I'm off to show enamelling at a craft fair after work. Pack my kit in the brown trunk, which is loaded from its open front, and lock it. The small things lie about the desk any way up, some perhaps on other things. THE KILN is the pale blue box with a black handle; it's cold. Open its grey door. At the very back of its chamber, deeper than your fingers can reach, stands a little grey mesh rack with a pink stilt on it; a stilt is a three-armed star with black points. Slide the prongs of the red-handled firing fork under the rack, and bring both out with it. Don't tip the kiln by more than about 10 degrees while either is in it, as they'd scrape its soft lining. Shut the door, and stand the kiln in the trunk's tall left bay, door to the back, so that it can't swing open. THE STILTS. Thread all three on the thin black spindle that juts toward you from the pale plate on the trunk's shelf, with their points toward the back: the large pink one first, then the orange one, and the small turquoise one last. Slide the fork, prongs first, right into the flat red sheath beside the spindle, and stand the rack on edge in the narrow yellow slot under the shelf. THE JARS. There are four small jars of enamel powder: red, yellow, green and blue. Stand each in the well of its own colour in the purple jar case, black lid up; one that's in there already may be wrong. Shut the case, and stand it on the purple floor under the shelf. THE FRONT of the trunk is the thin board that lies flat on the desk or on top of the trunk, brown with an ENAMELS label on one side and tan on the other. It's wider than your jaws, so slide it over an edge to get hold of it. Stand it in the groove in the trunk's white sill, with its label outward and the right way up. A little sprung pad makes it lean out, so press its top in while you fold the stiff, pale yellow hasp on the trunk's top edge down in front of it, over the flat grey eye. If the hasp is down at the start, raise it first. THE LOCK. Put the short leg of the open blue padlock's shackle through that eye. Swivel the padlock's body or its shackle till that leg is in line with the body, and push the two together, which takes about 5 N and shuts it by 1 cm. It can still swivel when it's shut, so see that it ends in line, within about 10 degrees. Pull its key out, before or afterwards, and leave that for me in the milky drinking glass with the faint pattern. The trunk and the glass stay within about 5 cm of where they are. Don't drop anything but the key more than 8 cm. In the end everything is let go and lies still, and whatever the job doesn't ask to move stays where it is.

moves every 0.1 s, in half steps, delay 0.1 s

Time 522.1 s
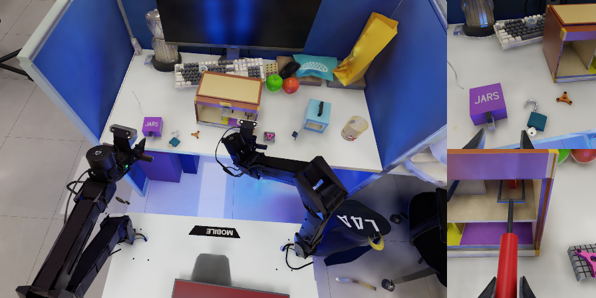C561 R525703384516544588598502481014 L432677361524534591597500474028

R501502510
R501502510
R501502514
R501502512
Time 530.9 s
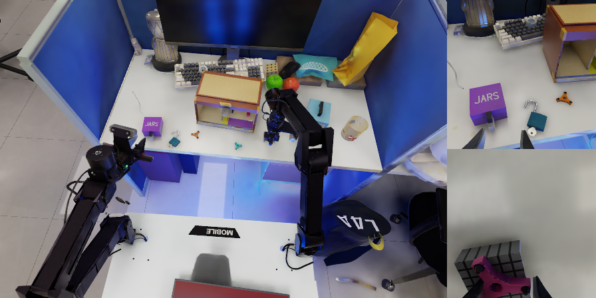C561 R554722390502600499473500404032 L432677361524534591597500474028

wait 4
R500480500 L506498500509512512500
R500462500 L512498501517524521500
R486450497515478513490 L534494504532542538500
R471446492529456526490 L552490507545552550500
R450436497540442536490 L565484508553554553500
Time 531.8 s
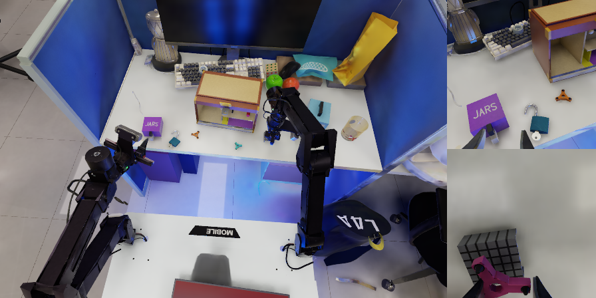C561 R551715387494600505484504401032 L437677362538525589586524456028

R440434501546438536490 L569482510559552555500
R430432496546436538490 L573480510563550553506
R424426494546436538490 L575480510567548552506
R419422492548436537490 L575478510571544550506
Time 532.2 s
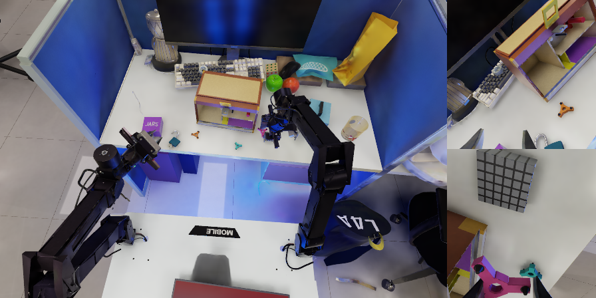C561 R540703385465591523516530406032 L451675365560512579555566449033

R419420488548436537490 L575478508575542548500
R417418487546434540490 L573478508577538544500
R419416484546434540490 L573476508578536542500
R419416480548434539490 L571472508584534537500
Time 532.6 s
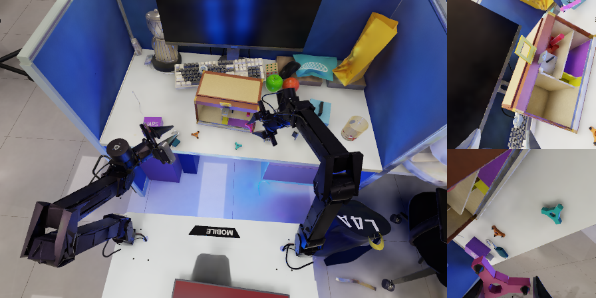C561 R525690382435572525538559429032 L465673367578500563520595475035

R419414478548434539490 L571476508584534535500
R423414478548434541490 L569478508586530531507
R427418478548436541490 L566482506588528529507
R435428478546436542490 L562484505588526525506
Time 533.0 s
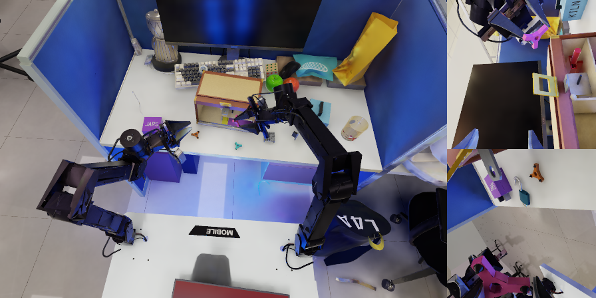C561 R511677378413548511542584465032 L479670370590490542499597525041

R441432475546434542490 L560484505589526523500
R461452478536448534490 L554488503589524519500
R477468479527460527490 L548492503589524517500
R491478486517478517490 L530494500571518512500
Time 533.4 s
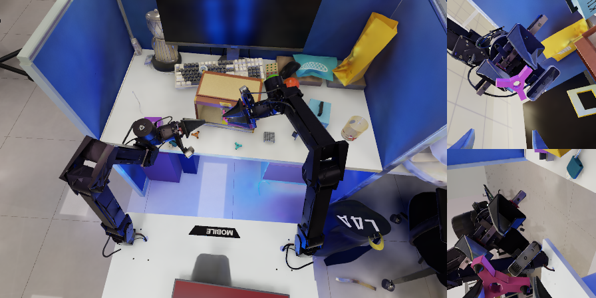C561 R503669376405530490531595497032 L490668372597485518497568573044

R497484490509490512490 L516498497554514507500
R498484496504496508490 L506500496528506504500
R498484498502498508490 L502500496510502501500
R498484496502498508490
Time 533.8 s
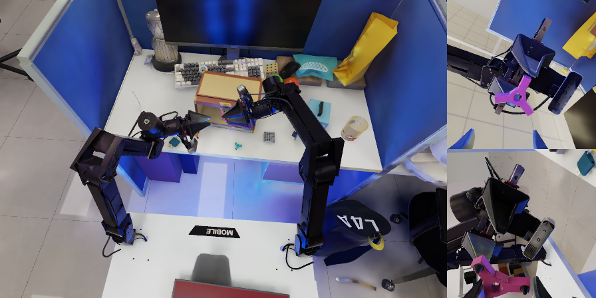C561 R503669375405529487529596501032 L492667372598485509500549587044

R498486496502498508490
R498488498
R498490498
R500492498
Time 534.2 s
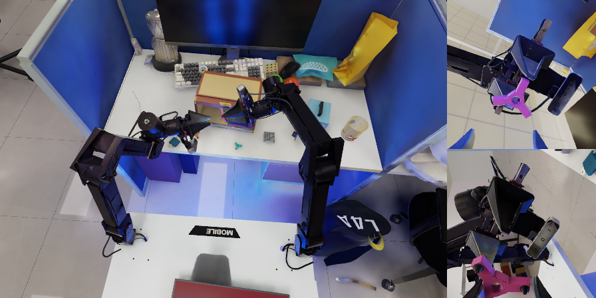C561 R503667375404526487526597502032 L492667372598485509500549587044

R500496500
hold
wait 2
L522498503496502498500
L544494506492504496500
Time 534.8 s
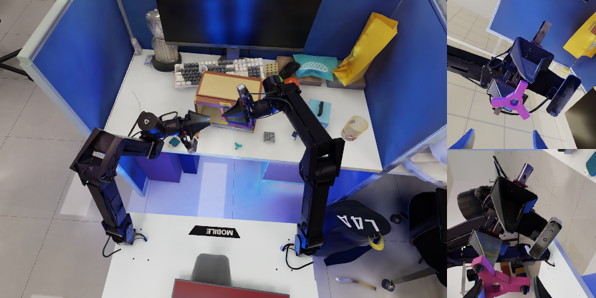C561 R503667375404526487526597502032 L493667371598484508501549587044

L555492509490502497500
L553496511488500497500
L535498510492500498500
L518502507
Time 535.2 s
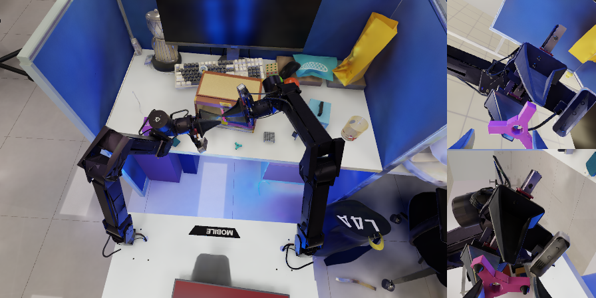C561 R503667375404526487526597502032 L503665371598483506504554584044

L506502508
L504502506
L502502506
L502502506
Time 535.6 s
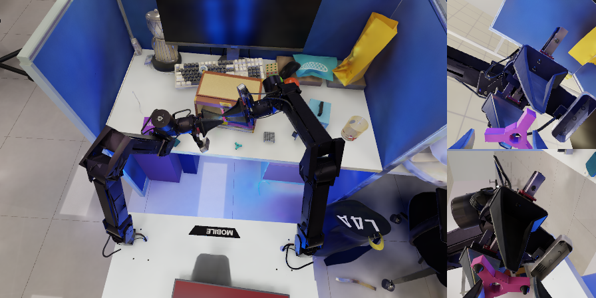C561 R503667375404526487525597502032 L503665372598483506504554584044

L502502504
L502502504
L502502504
L502502502500498500479
L500500500500498500479
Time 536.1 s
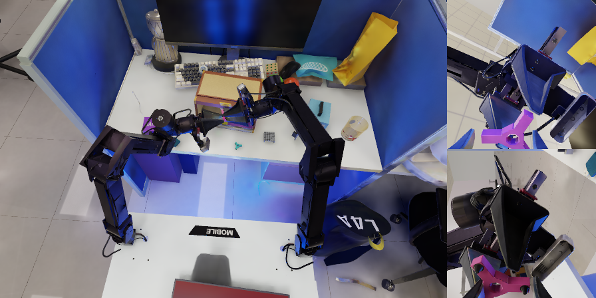C561 R503667375404525487525597502032 L503665373598483508503555584035

L500500498500500500488
L500502498500500500489
L500502498498500500489
L500502498498500500490
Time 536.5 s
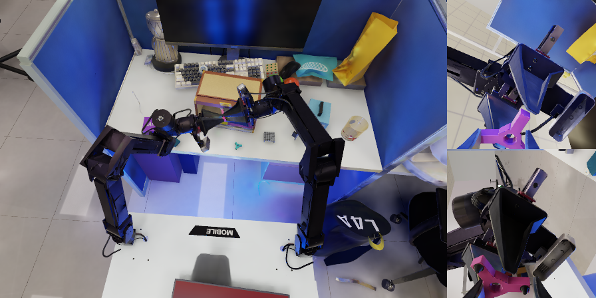C561 R503667375404525487525597501032 L503665373598483508503554584034

hold
hold
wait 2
R500500500502500498514
R500500500502500498513
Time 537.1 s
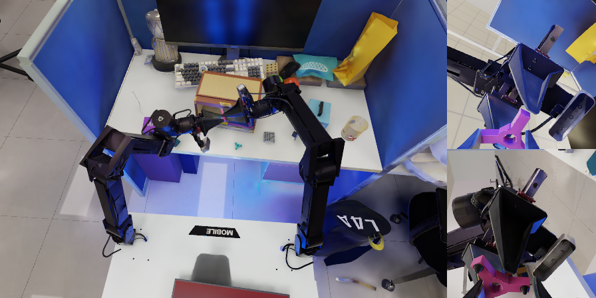C561 R503667375404526487526597502035 L503666373598483508503555584033

R500500500500500500508
L500496500504500500491
L500496502504500500491
L500496502504500500491
R514496501 L500496502
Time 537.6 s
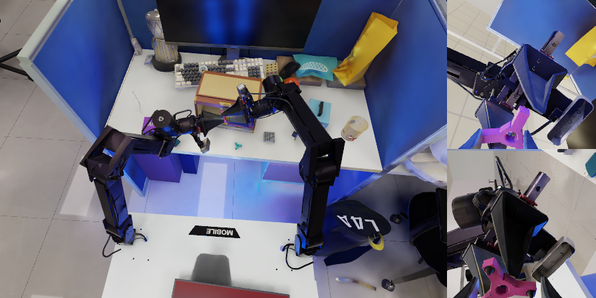C561 R503667375404526487526597503043 L503666372598483507503555583032

R526492503
R542490506
R550488505
R532490498
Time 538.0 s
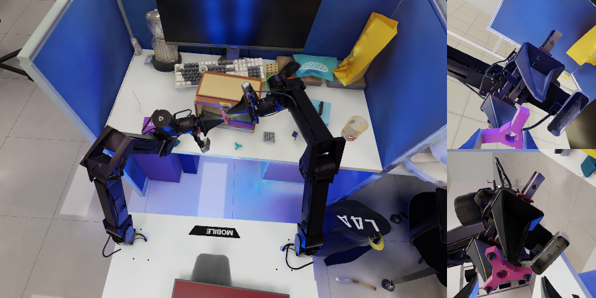C561 R510665377405527487527596503043 L503666372598483507503555584032

R512494493
R500494496
R498496498
R498496498
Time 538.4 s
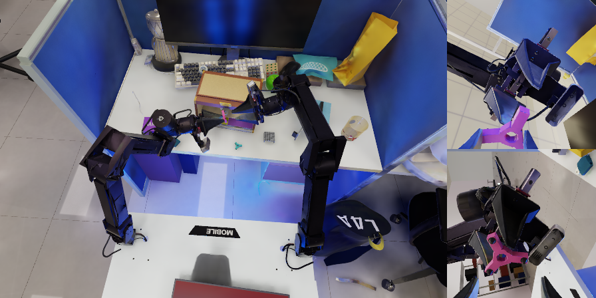C561 R511665376405527487527596503043 L503666372598483507503554584032

hold
hold
hold
hold
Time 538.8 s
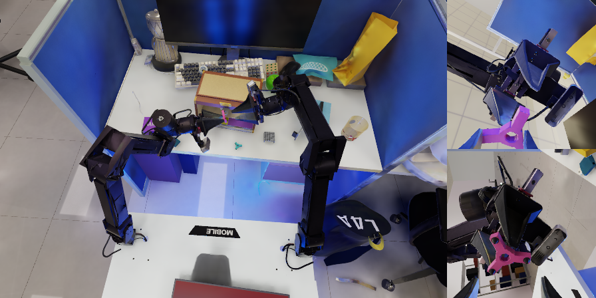C561 R511664376404526487526597502043 L503666372598483507503554584032

hold
R516502497509508489500 L500504492482494495490
R530504492521516481500 L499508484466488492490
R563508483544530464500 L501514486443482483490
R591516473558540453500 L502520494427476476490
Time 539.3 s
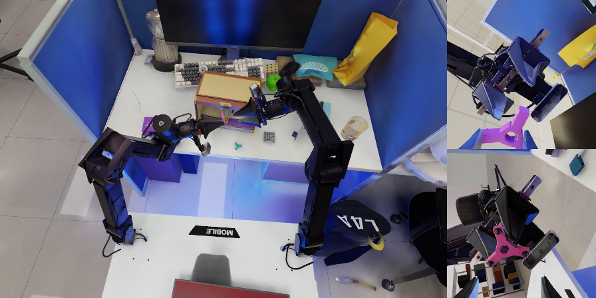C561 R516666371407536497536593509043 L503668370597482517500570572032

R613522470565548446500 L504530506418472470490
R620526467565548446500 L505532514418472464490
R628526465565548444500 L503536522422472460490
R632524465565548444500 L503542526422472458490
